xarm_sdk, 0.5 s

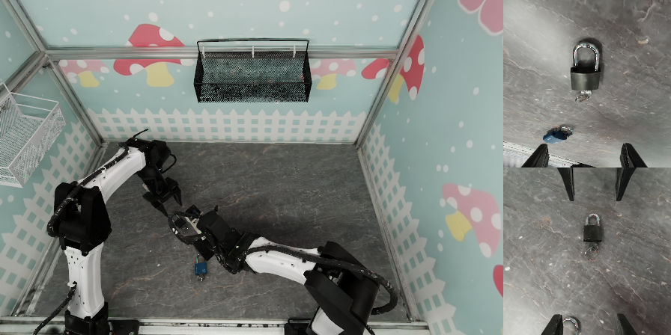R 252 46 116, 48 58 -66, 77 -64 0, 38. L 354 157 96, -25 -29 -93, 76 -65 0, 51. Camera -104 -107 893, 62 0 -78, 1 -100 1
right.set_servo_cartesian([251.6, 46.4, 115.8, -179.6, -48.6, 49.9])
right.set_gripper_position(348)
left.set_servo_cartesian([353.9, 157.1, 96.1, -179.8, 22.3, 49.9])
left.set_gripper_position(457)

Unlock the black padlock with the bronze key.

finish()
